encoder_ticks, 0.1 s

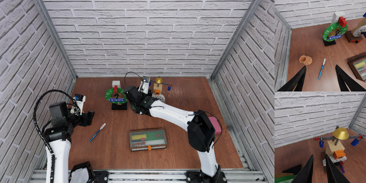R joints 51 118 99 -21 61 39, 441 2 234, 91 -28 -32, -30 -95 -4, 30. L joints 18 49 50 -43 23 18, 272 319 239, 76 -17 -63, -21 -98 2, 73. Camera -108 50 896, 62 0 -79, 0 -100 0
2630,3395,3175,1808,2747,2497,30,2249,2610,2620,1556,2311,2258,73

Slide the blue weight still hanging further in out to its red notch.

2624,3469,3312,1629,2785,2591,30,2249,2610,2620,1556,2311,2258,72
